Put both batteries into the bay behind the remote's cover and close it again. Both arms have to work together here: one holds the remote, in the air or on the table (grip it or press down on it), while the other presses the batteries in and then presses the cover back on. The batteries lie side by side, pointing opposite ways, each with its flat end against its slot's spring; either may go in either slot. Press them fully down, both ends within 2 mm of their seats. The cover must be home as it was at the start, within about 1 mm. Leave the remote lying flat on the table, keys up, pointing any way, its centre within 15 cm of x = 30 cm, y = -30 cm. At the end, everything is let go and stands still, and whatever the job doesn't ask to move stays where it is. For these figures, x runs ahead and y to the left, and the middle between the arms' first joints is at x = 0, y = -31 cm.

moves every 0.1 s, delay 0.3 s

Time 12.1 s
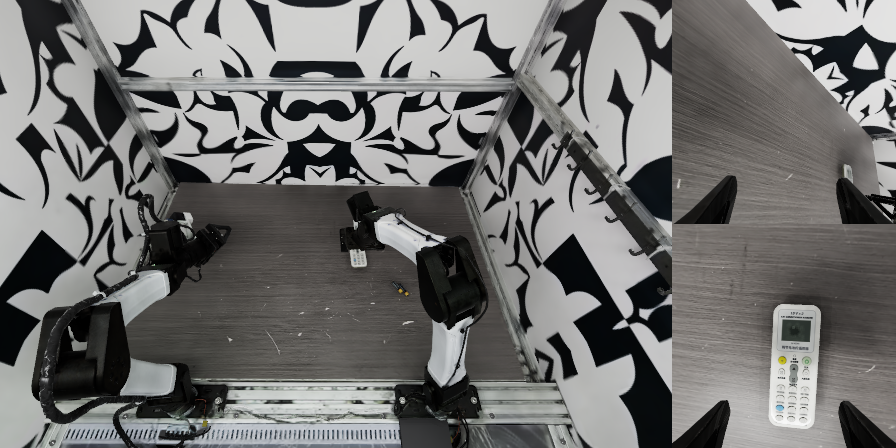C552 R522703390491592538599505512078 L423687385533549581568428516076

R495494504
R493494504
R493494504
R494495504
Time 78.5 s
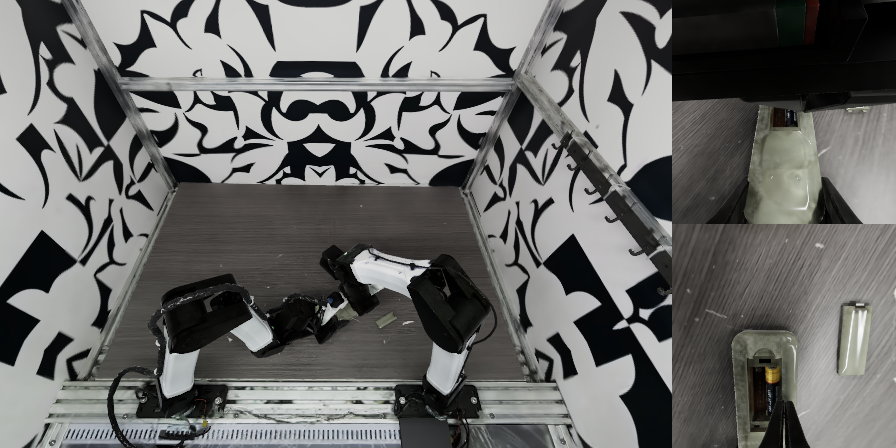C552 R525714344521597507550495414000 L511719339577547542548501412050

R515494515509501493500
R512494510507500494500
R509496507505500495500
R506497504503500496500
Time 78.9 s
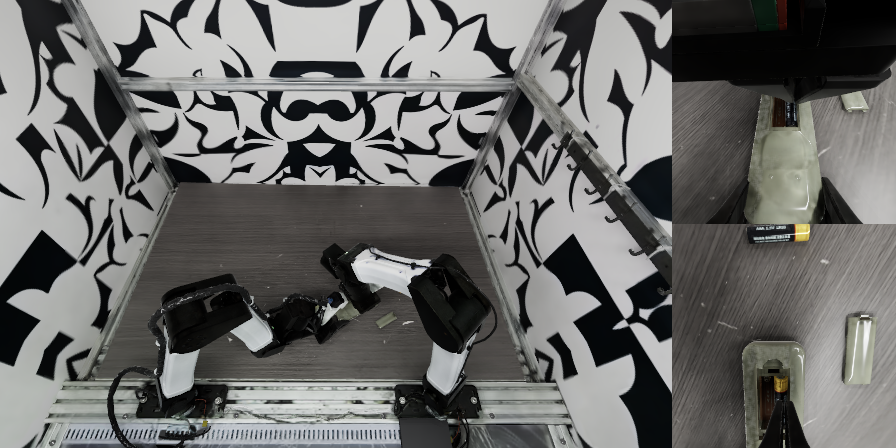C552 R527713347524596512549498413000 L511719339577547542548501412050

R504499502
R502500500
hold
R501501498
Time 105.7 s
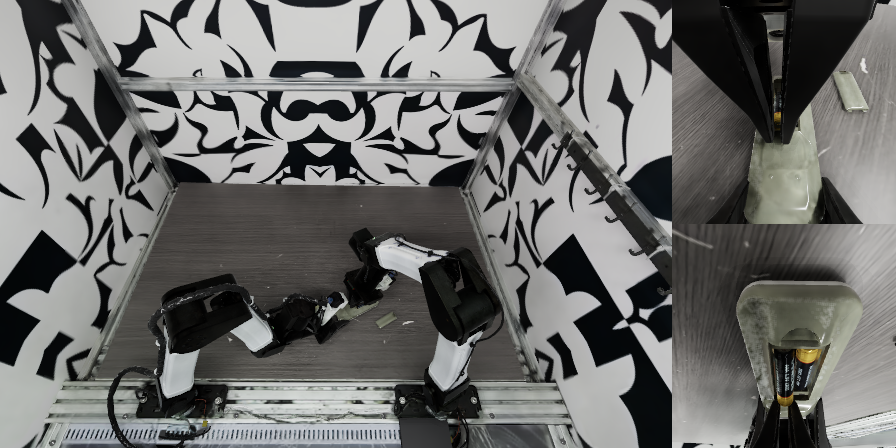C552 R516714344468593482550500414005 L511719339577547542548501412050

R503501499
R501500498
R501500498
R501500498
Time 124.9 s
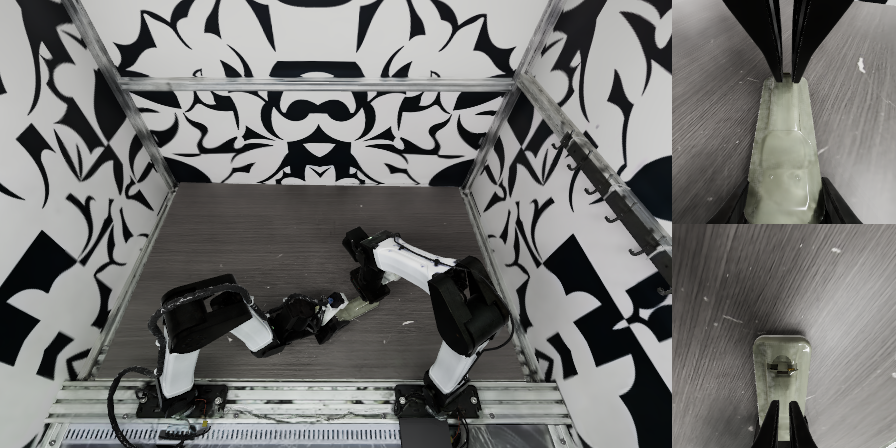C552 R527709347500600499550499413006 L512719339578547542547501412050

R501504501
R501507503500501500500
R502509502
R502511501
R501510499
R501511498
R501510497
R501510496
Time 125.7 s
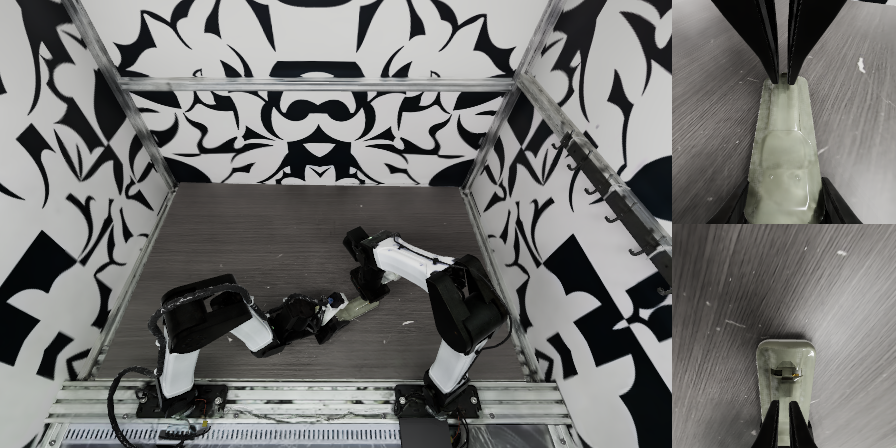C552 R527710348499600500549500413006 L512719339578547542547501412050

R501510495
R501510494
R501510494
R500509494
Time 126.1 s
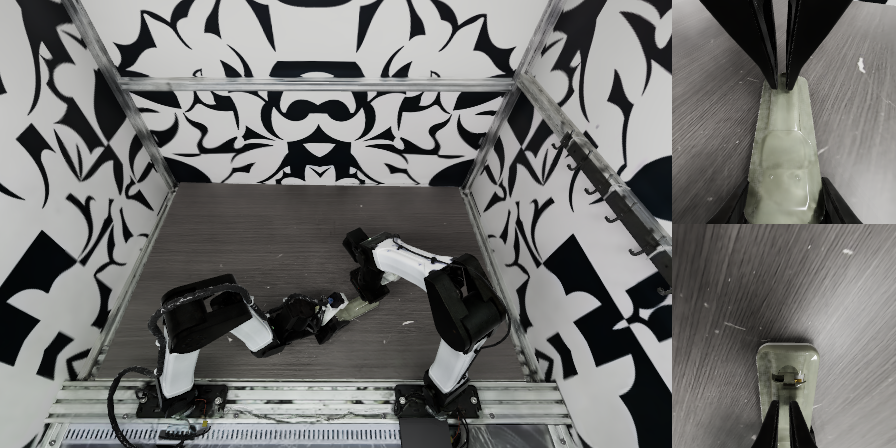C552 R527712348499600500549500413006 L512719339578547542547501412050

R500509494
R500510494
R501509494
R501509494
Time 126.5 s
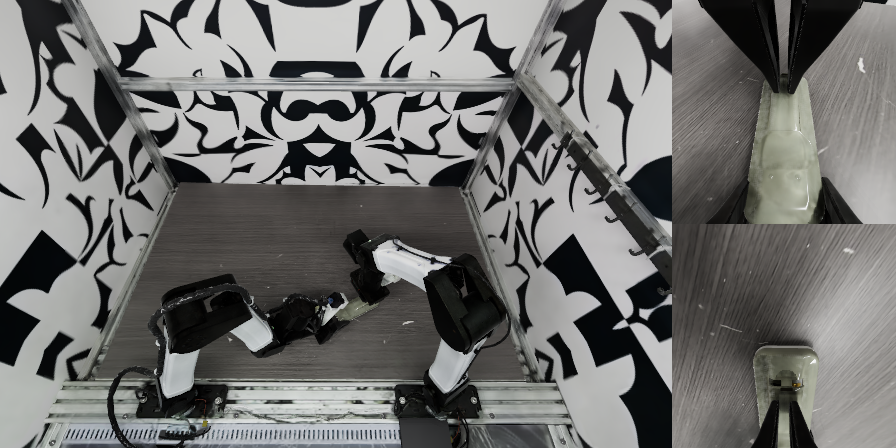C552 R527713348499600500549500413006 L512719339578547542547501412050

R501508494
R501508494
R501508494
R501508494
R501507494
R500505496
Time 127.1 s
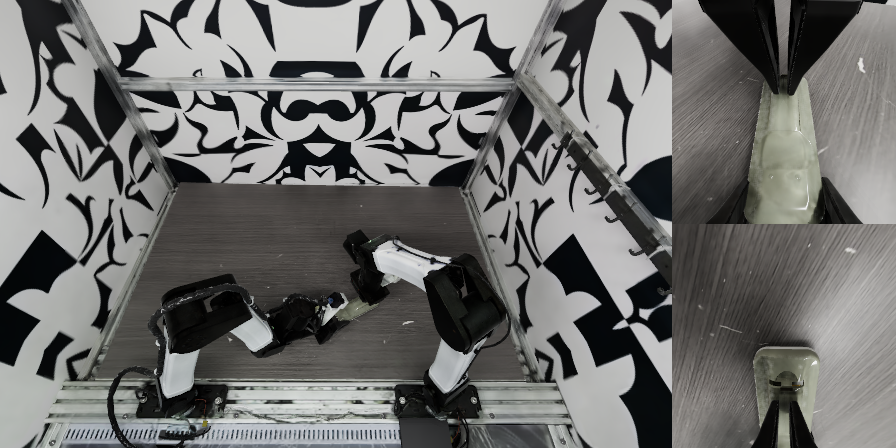C552 R527713348499600500549501413006 L512719339578547542547501412050

R500505496
R500504496
R500504496
R500504496
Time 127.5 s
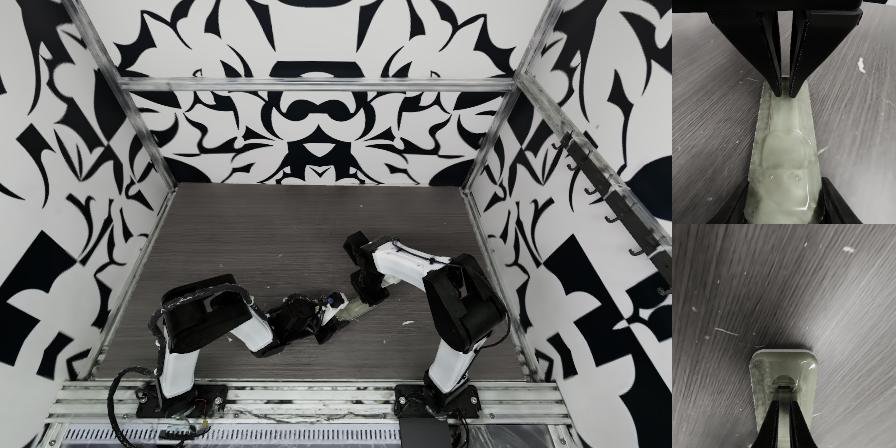C552 R527714348499600500549500413006 L512719339578547542547501412050

R500505496
R500504496
R500504496
R500504496
R500504496
R500499496499500500511
R500494497499500500511
R501486498499500500520
R501478499499500500513
R500475501500499500507
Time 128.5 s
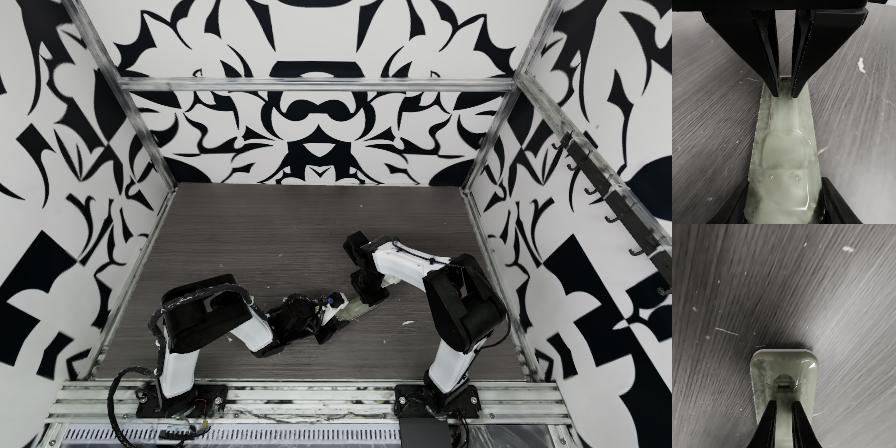C552 R527714348499600500548501412013 L512719339578547542547501412050

R498472505
R498477505
R498481504502499502500
R498483504503499502500
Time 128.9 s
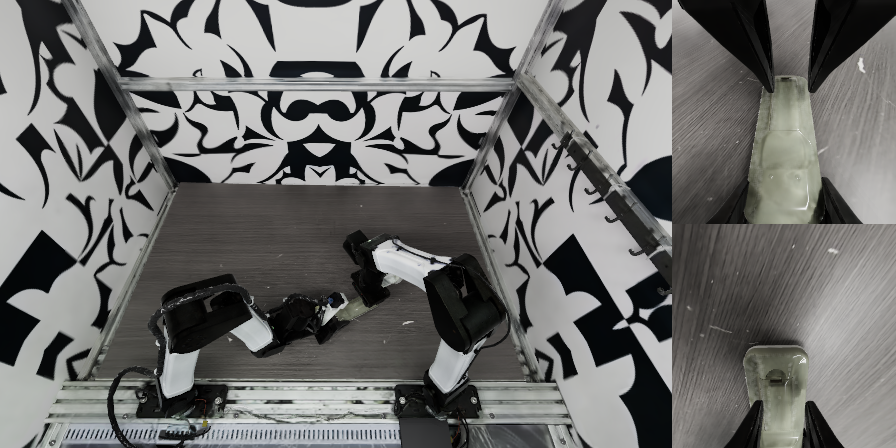C552 R527712347501600498548497412029 L512719339578547542547501412050

R498483505503500503500
R497483506503500503500
R497483506503499503500
R497485505503499503500
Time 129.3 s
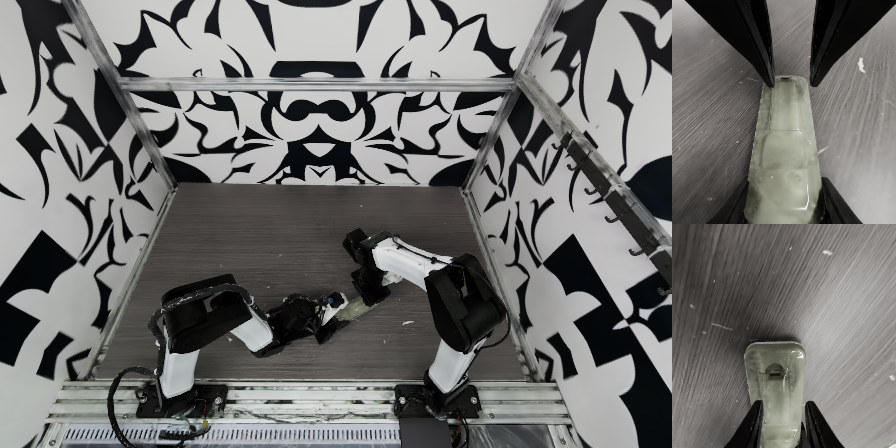C552 R528711346502600497548496412029 L512719339578547542547501412050

R498490503502499502500
R499496500
hold
hold
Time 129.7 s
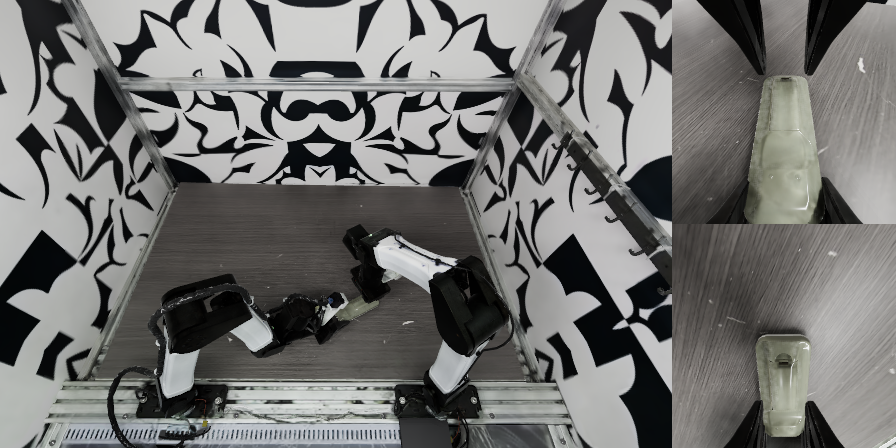C552 R527707348500600500548500413029 L512719339578547542547501412050

hold
hold
R497486516508501506521 L499492501
R493472531515502511521 L499484500
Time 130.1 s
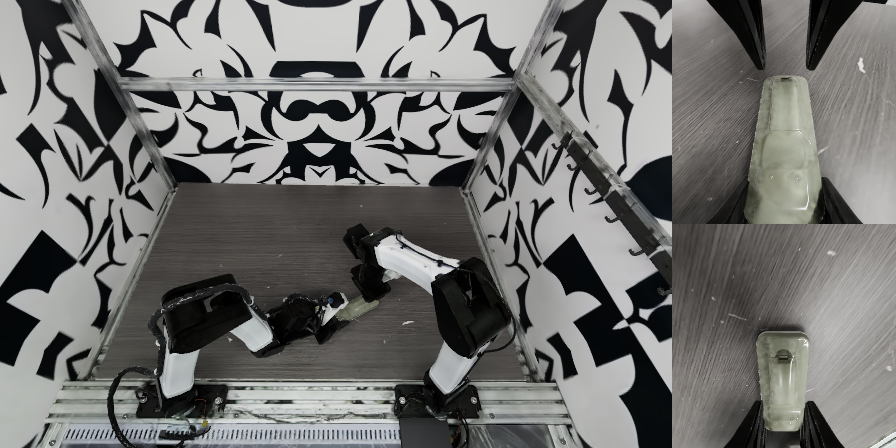C552 R527706347499600499549500413029 L512719339578547542547501412050

R492455546524503517535 L495469506495496496490
R491445557531503520524 L492455513492493492490
R489444558533502520513 L482446530482487481490
R486445557534501519500 L475438545475480469490
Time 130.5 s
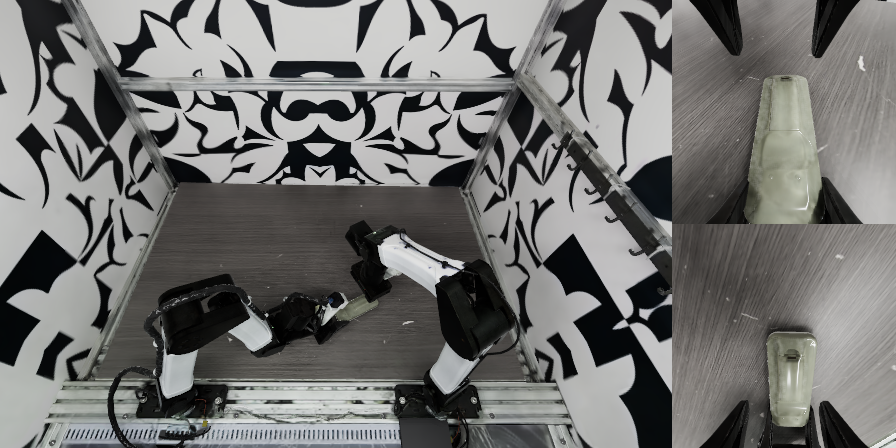C552 R526701353492599508547511412062 L510719338576551541547501412050

R478450555534500518500 L470429553471477460490
R473453554534500517500 L472419552471476454490
R466460549533500517500 L479409547474479450490
R461466544532501518500 L485401545477480447490
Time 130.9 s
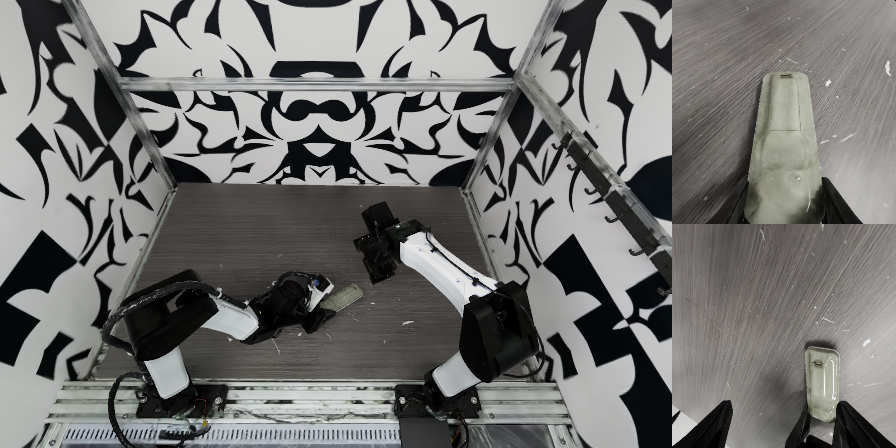C552 R524685367476590538540544420074 L496716348570559540564474427050

R456467538531502519500 L495394544481482446490
R452463534531502521500 L501387545483483446490
R456459531529503522500 L512380548485484445490
R461460527527504522500 L519372553487484445490
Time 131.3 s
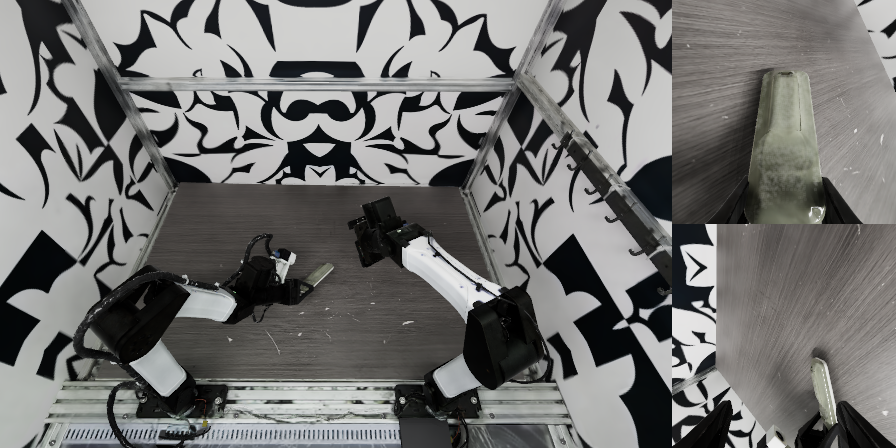C552 R515678378465573558533568434074 L482710358573555541568432472050

R471468522522504519500 L525368555488485446490
R479475517517504515500 L527370553487486447490
R487482513512503511500 L524380546490489451490
R492486511509503508500 L520390539492491456490
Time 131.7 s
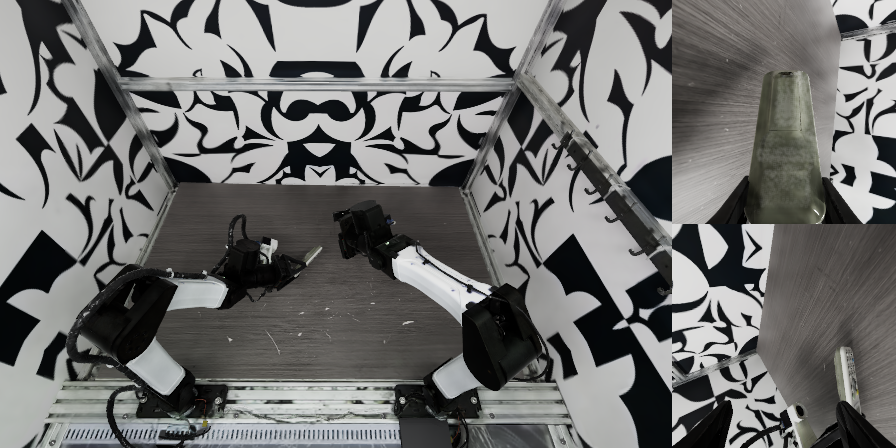C552 R503670383454552572520585452074 L482696368579544543540410517050

R495491508507502506500 L514400529500494463490
R496495507505502505500 L512403525507496469490
R496497506505502504500 L509408519515499475490
R496498506504502504500 L508412517521500479490
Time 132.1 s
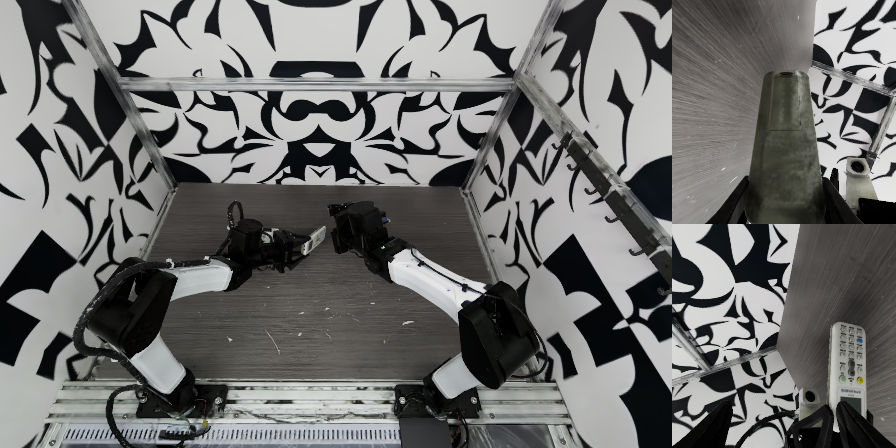C552 R501666385452544576514589457074 L487686378582535546509414550050

R496497505504501504500 L507416515524501482490
R496494504504501503500 L507417514526501483490
R497492503504500503500 L507416514527501484490
R498492502503500502500 L507416514527502484490
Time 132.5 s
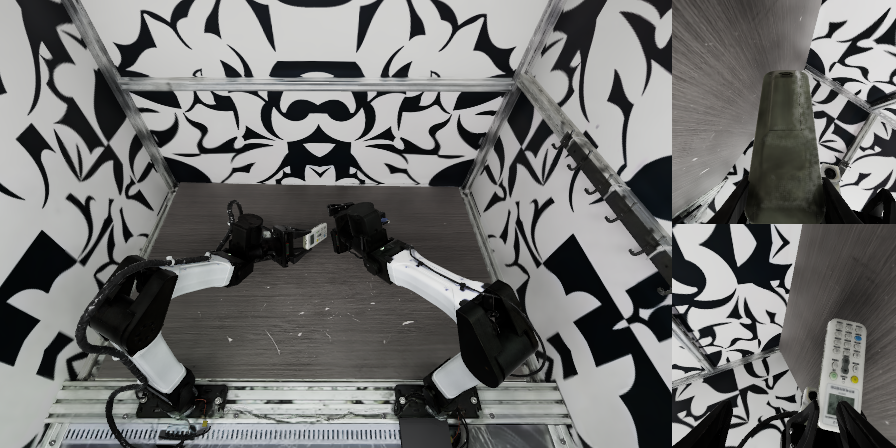C552 R501667385453543577513590457074 L488683379582533546501418558050

R500496501 L507418513527502485490
L505427510526501486490
L504439506523501489490
L503452504520500491490
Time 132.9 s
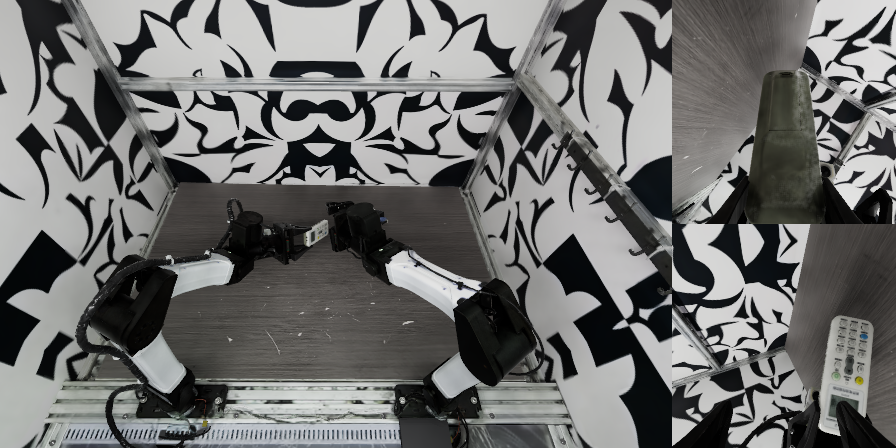C552 R500665386452539578510591461074 L489680381583530546498418557050

L502464504516500493490
L502472504513500494490
L502478503511500495490
L501482503509500496490
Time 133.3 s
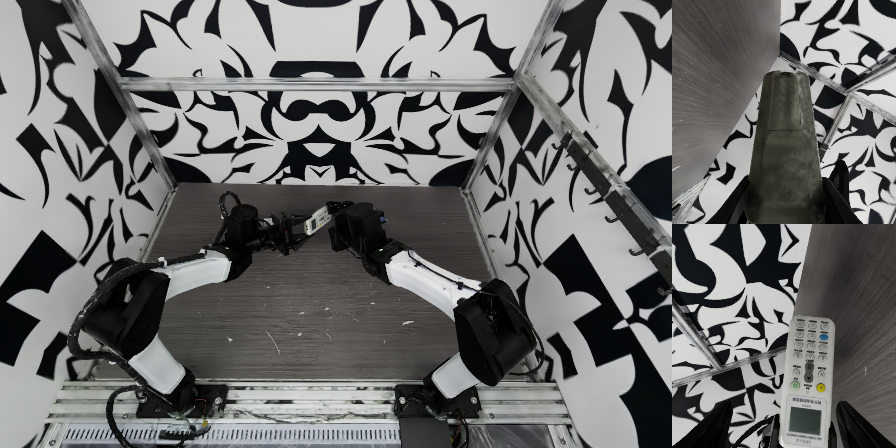C552 R500665386452539578510591461074 L489669382585519548493413548050

L501486502507500497490
L500491502505500498490
L500494501503500499490
L500498501
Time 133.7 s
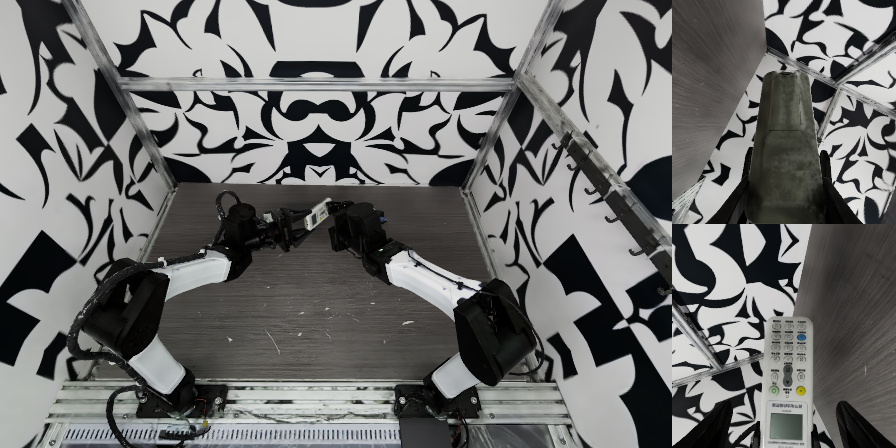C552 R500665386452539578510591461074 L490664383586512549490409541050

hold
hold
hold
hold
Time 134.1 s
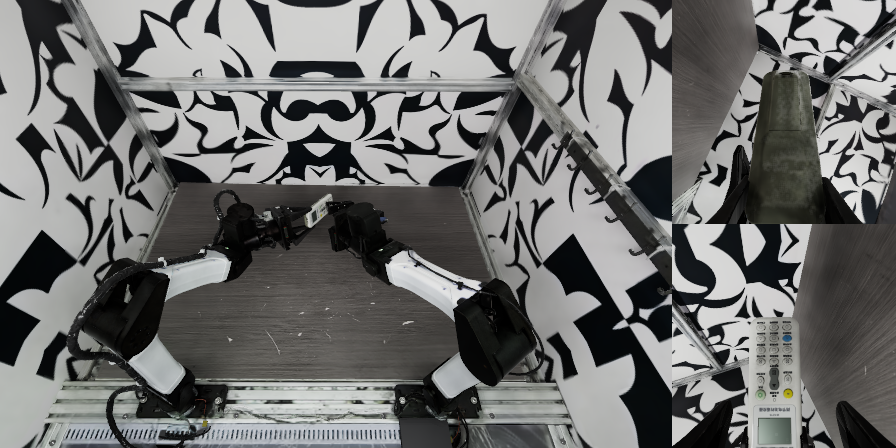C552 R500665386452539578510591461074 L490663383586510549488408538050

L500502500
R496499507501498500500 L500502500
R492498514502496501500 L500502500
R486500521502495501500 L500502500
R482498528503495502500 L500502500
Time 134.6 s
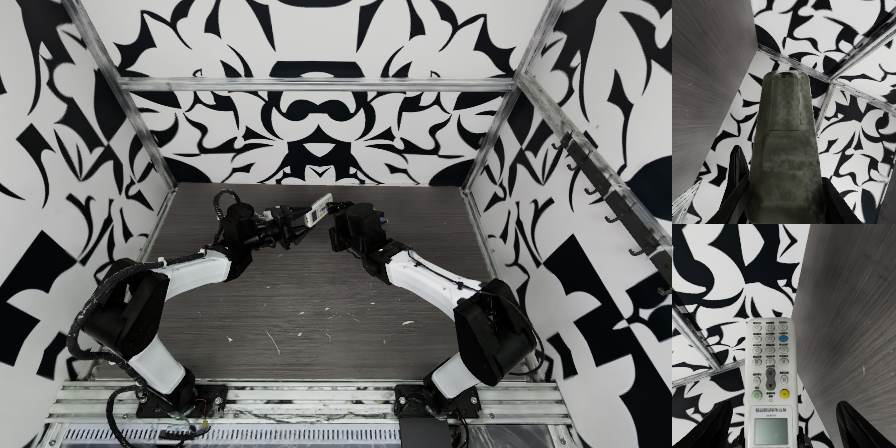C552 R500665386452540578511591460074 L490662383586510550488408538050

R481492528505497502500 L500502500
R482489526506498503500 L500502500
R484488521506498503500 L503501498
R486489517506498503500 L504501496
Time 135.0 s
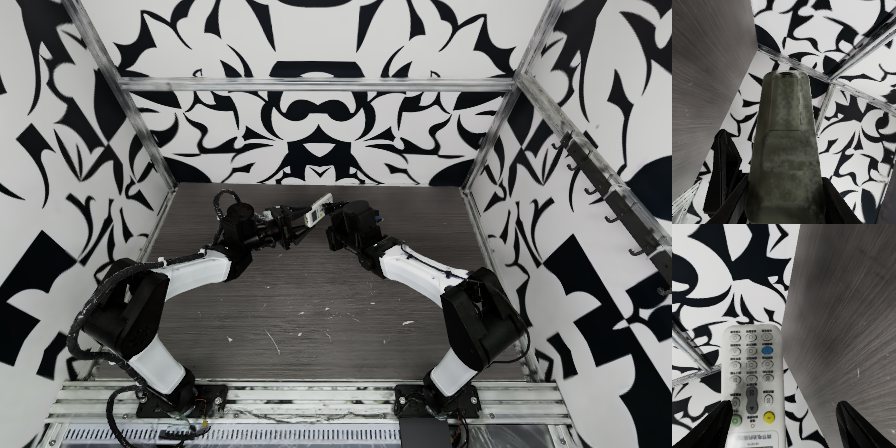C552 R497671391450543575513590457074 L489663384586510551488408538050

R489489513505498502500 L507500494500503500490
R491488511505498502500 L508499492501504500490
R492488509505498502500 L507499493501504500490
R492488508505498502500 L507499493501504500490
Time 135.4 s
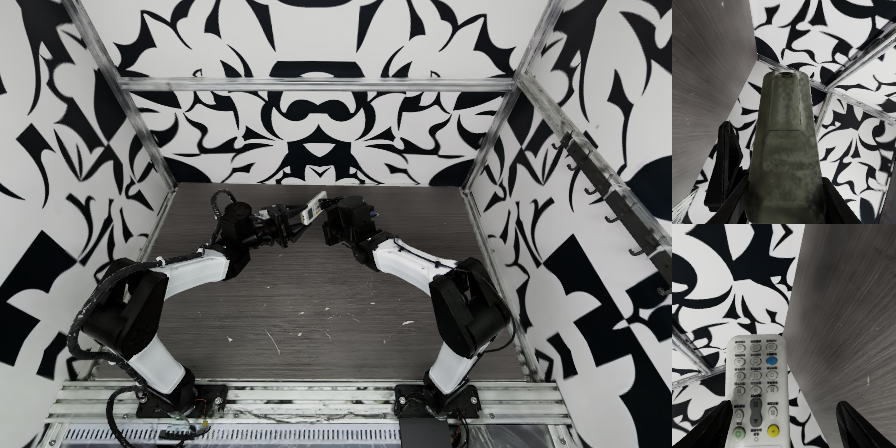C552 R495671395450542575513590458074 L487663386584511554487409539050

R491489508505498502500 L506499494501504499490
R492489508504498502500 L505499494501503499490
R492491506504498502493 L504499495
R495494502502499501493 L496500504
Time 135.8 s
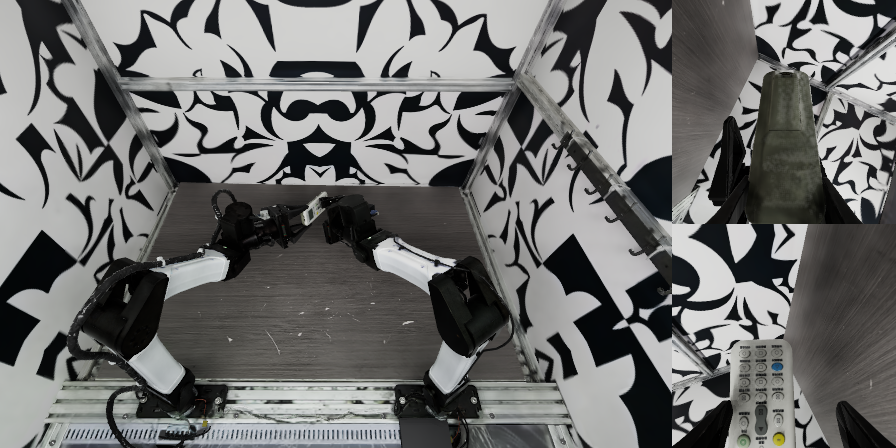C552 R495670396450541576512591459074 L488663385584511553488409539050

R498494500502499501486 L487502513500493500490
R499495500501500501486 L486503515499492501490
R499496500501500501486 L488504513499493501490
R500498499500500500486 L493504508499495501490
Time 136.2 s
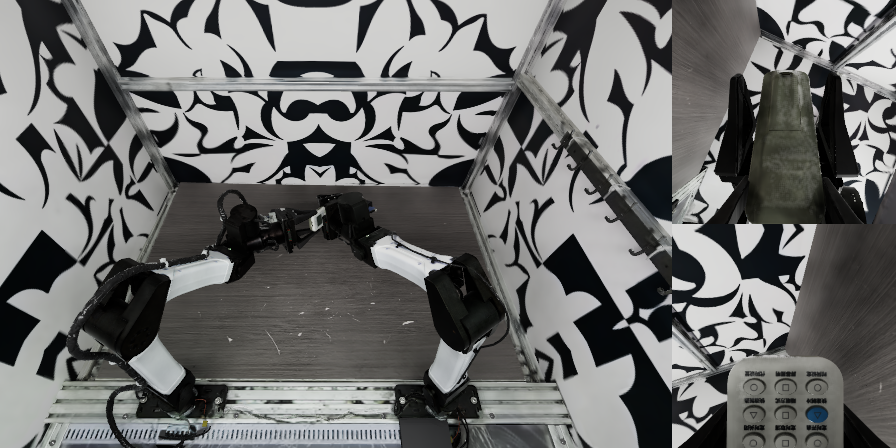C552 R493669398448539576512592462063 L493662380589509544490408538050

R500499499500500500486 L496504505499496501490
R501501499499500500486 L497504504499497501490
R500501499499500500493 L497504504499497501490
R500501499499500500493 L497504504499497501490
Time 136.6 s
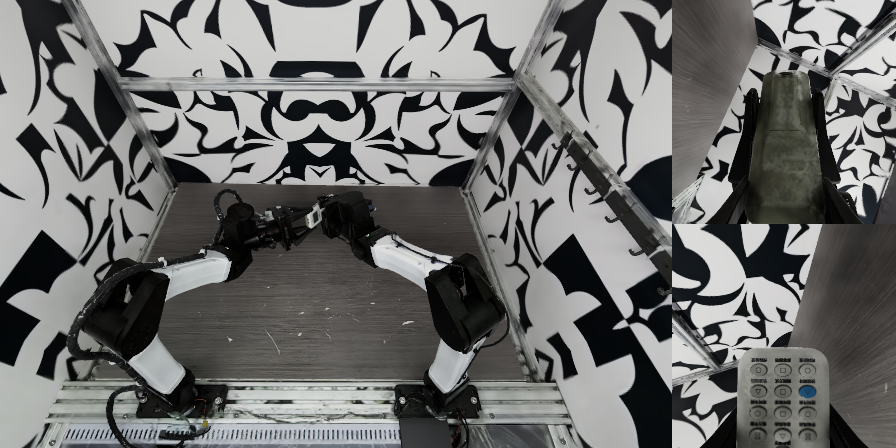C552 R493668398448537577511592463049 L491662382588509547489408538050

R500501499499500500493 L497503504499497501490
L497503504499497501490
L497503503499497501490
L497503503
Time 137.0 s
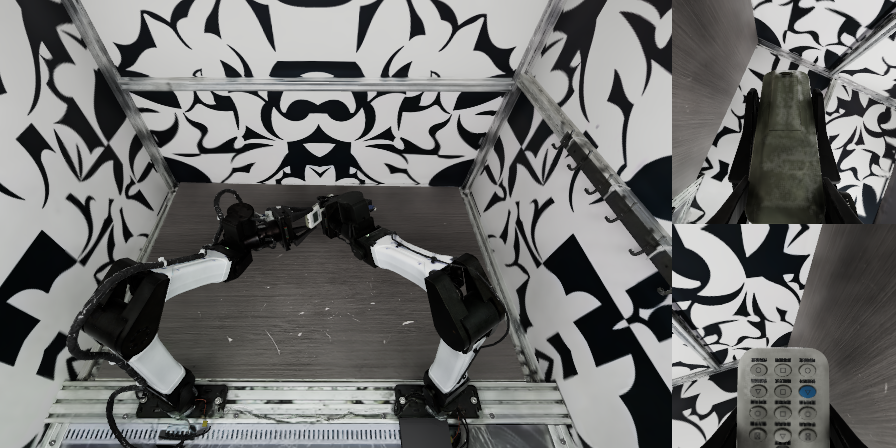C552 R493668398448537577511592463049 L491662382588509547489408538050

L498503503
L498503503
L497503503
L497503503
L498503503
L498503503
L498503503
L498503503
L498503503
L498503503499499500527
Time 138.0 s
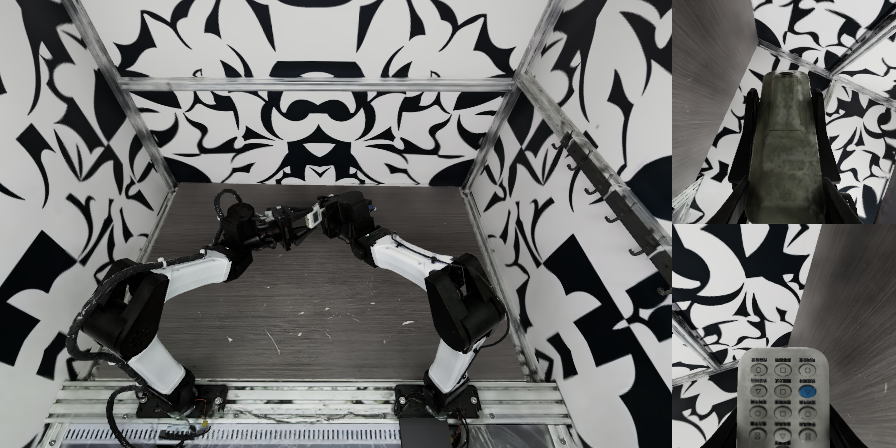C552 R493668398448537577511592463049 L491662382587509548489408538050

L497503503499499500527
L500501498499502500517
R501494502 L511500486499510499500
R501493503503501501490 L517500481499513498500
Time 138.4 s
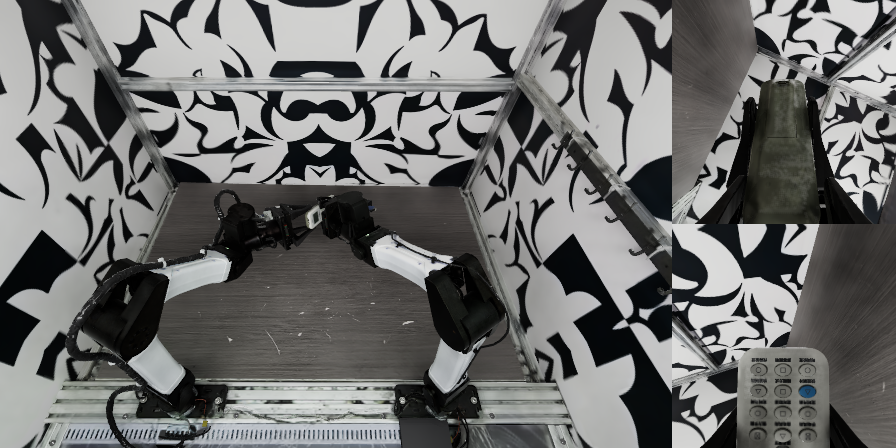C552 R493670397448540575512591460049 L487663387581511557486408536075

R501493503503501501490 L515499482499513498500
R501493503503501501490 L508498478499512498500
R501493503503501501490 L499498476499511498500
R501497501503500496490 L482498472501508499500
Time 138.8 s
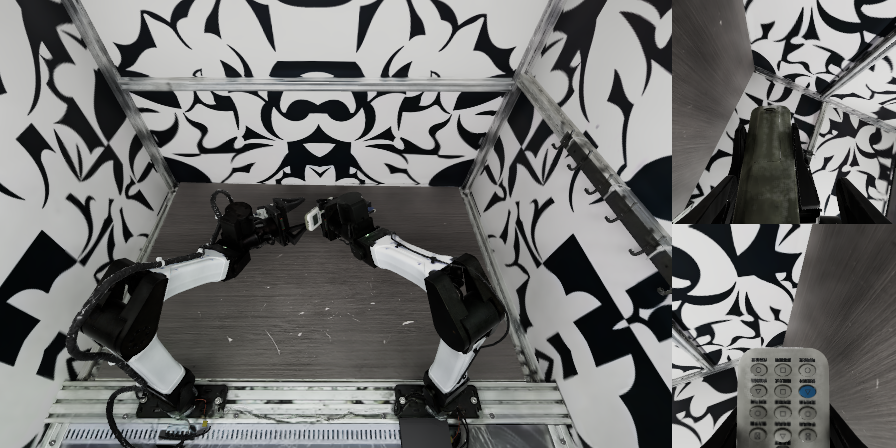C552 R493670397448540575513591460049 L486663388580511559486408536075

R501501499502498491490 L467492469504506500500
R502511494501494477490 L455496486513498508500
R503519488500490464490 L452506502520491516500
R507532480498485454490 L451523513524486526500
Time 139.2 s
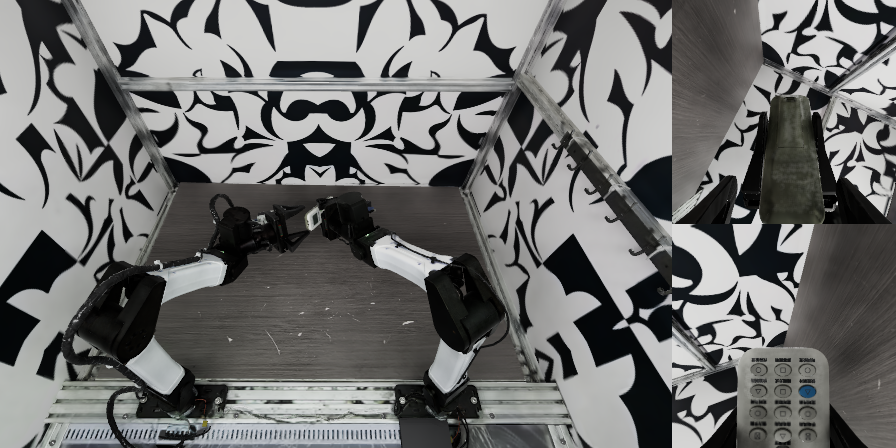C552 R493670397448540575514591461049 L482666382582514555488409540075

R512545474496482447490 L447534519525481533500
R519563469493479443490 L441533521526480539500
R523574467492477441490 L437530521526479543500
R527587464490474441490 L434531517522480547500
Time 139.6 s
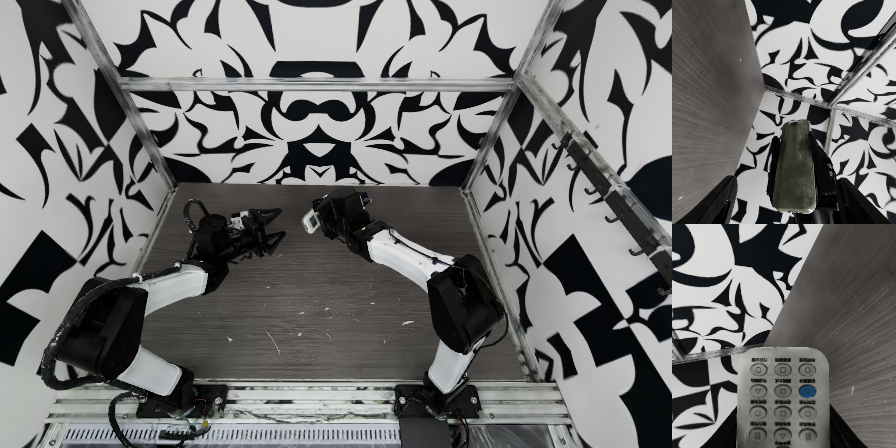C552 R492670394454553571546583469049 L465673385569518570503403523075

R530595462489471441490 L432534512518481550500
R534594460488469444490 L430532506514482552500
R538594457487469446490 L429531501510483553500
R535584463488476458490 L429529494505484554500
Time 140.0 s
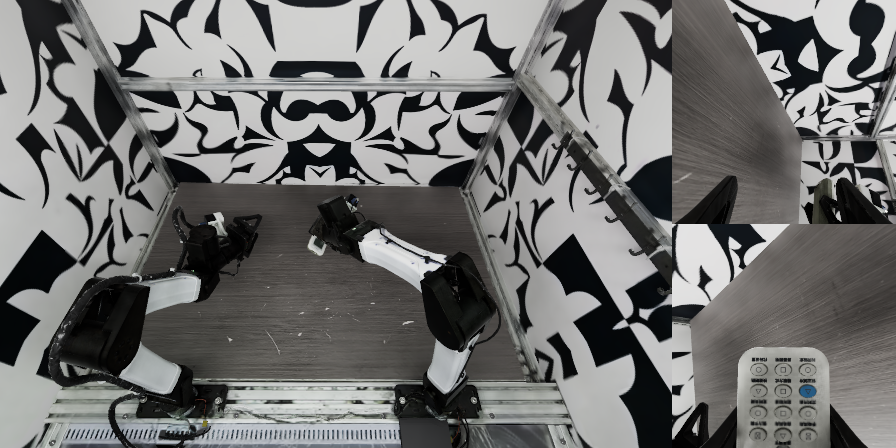C552 R495688386470574560586548482049 L444684391540527587542410509075

R530573471490483469490 L429527490501485555500
R523556480492490480490 L431525484497487554500
R517543488495495487490 L432523480493487553500
R513533491496497491490 L442519478491490547500
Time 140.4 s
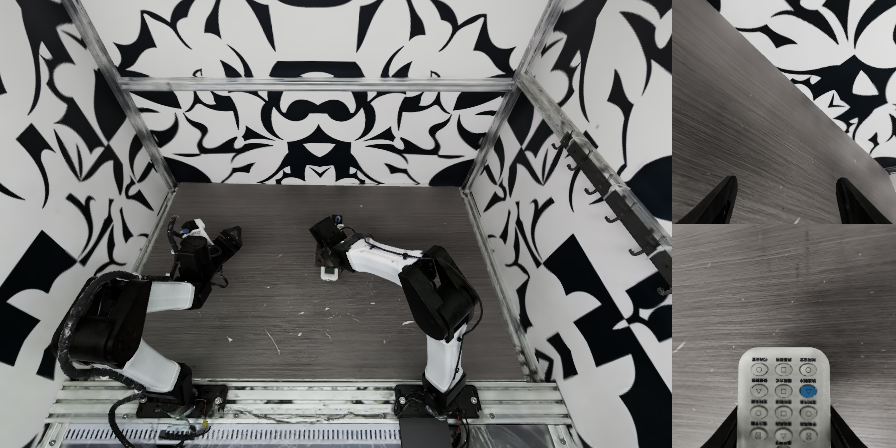C552 R500707378486586549599514503049 L425694390511535593576436515075

R512530491497499492490 L452513479490492541500
R513527489496499492490 L467507485492495530500
R514525488495500492490 L477503489494497521500
R514523487494500492490 L488501495497500512500
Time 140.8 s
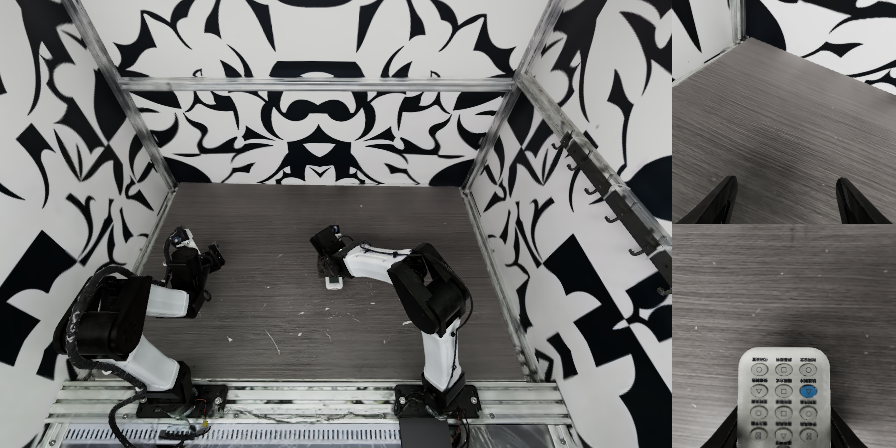C552 R502716377490587548599507509049 L402703383475540588594487532075

R514522487494500492490 L494501497499501507500
R515522487494500492490 L498501499500502503500
R515522487494500492490
R513520487495500493490
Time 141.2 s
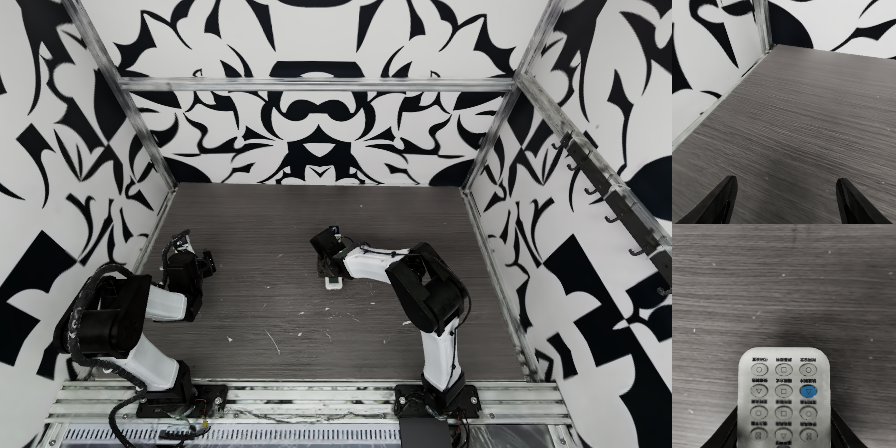C552 R502716377490587548599507509049 L396704380465539585593505536075

R510513490496500494490
R509510492496500496490 L502501500
R508510492496500496490 L503501501
R508510492496501496490 L503500501
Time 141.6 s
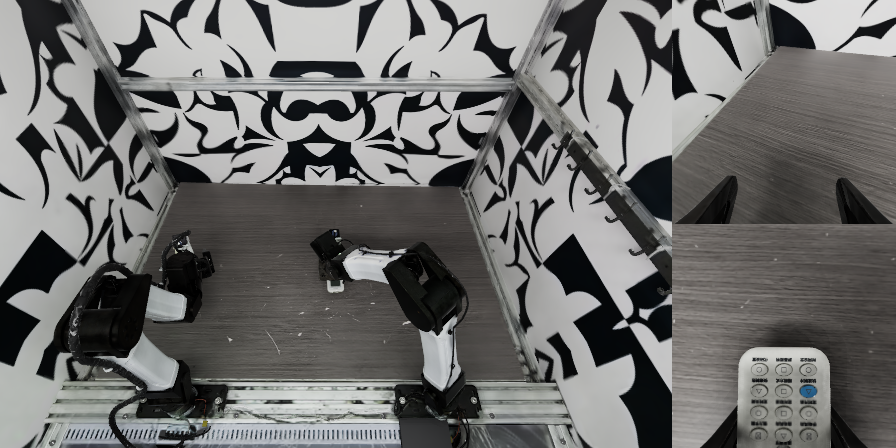C552 R503719376493588547600503509049 L395704380464538585593507536075

R508509492496501497490 L502500501
R508509492496501497490
R507509492496500497490
R507509492496500497490
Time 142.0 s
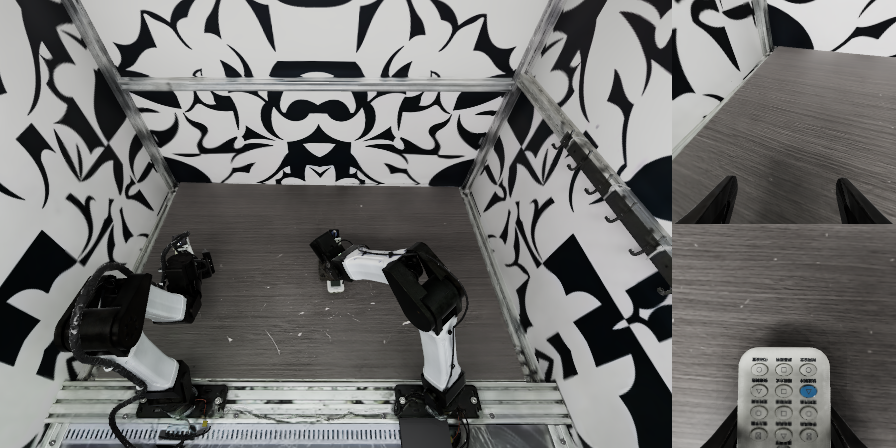C552 R503719376493588547600503510049 L396704380466538586594506534075

R506509492496500498490
R506508492496500498490
R505508492495500498490
R504508491495500498490
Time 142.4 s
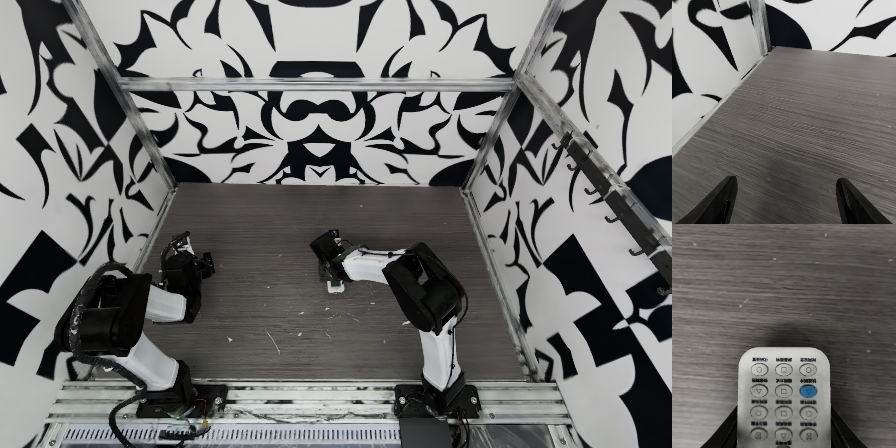C552 R504719376494588548600502510049 L396704380467538586594506534075

R504508492495500498490
R504508492496500499490
R504508492496500499490
R504508492495500499490
R504508492495500498490
R504508491495500498490
R504508492495500499490
R504508492495500499490
R504508492495500499490
R504508492495500499490
R504508492495500499530
R504508492495500499530
R504508493495500499520
R505508493495501499500
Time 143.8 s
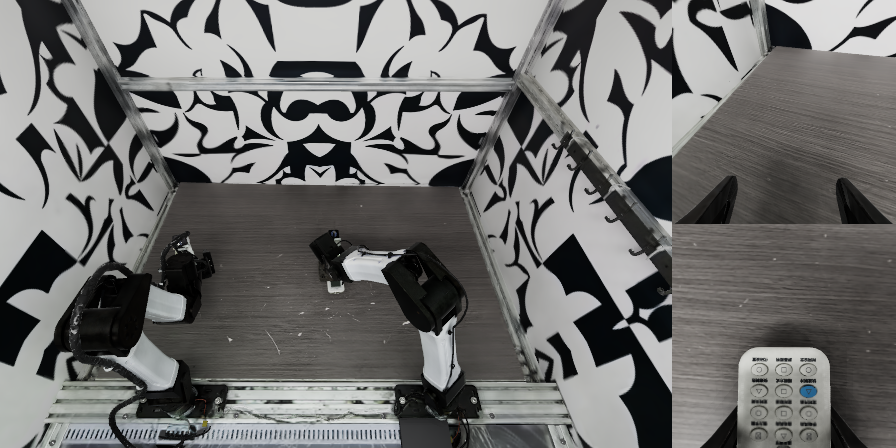C552 R503719376494587548600502510054 L396704380467538586594506534075

R505508494496501499500
R505508494496501499500
R506500490496501499500
R506493485495501499500
R507475481495501499500
R506458478496501500500
R503439485
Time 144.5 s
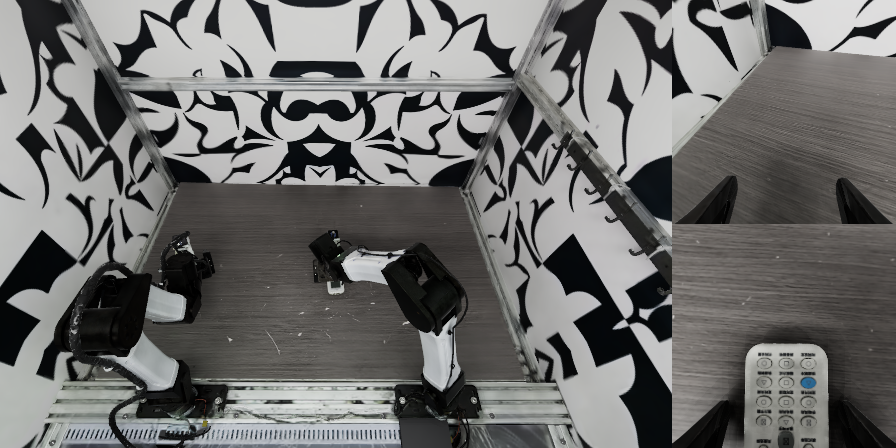C552 R504720375495588547599500510078 L396704380467538586594506534075

R492420497503499505500
R484419509508500509500
R482427513510500510500
R485447510508500509500
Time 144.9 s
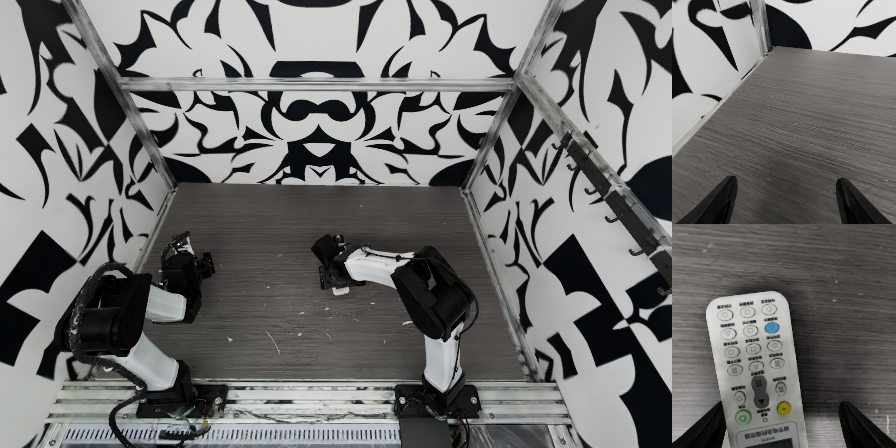C552 R511714366504593536599492509078 L396704380467538586594506534075

R485460510508500509500
R484464512509500510500
R482464515510500511500
R480464516511500511500
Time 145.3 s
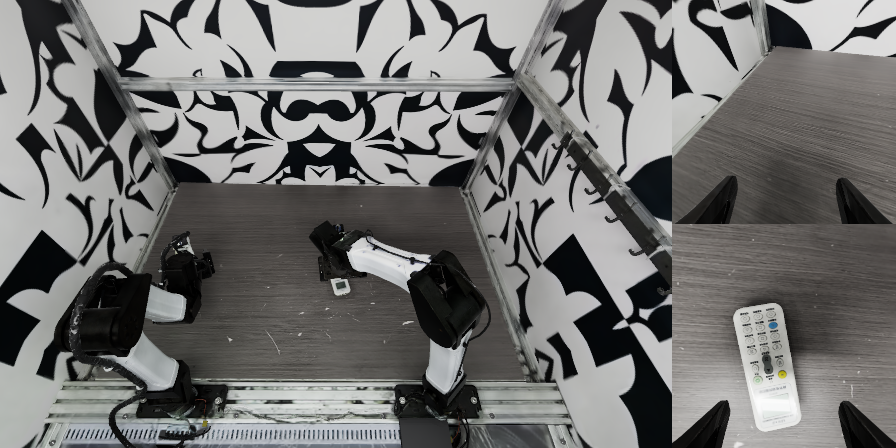C552 R510704366504593536599492509078 L396704380467538586594506534075

R480463517511500512500
R481466515511500511500
R485474512509500509500
R490486508505500506500
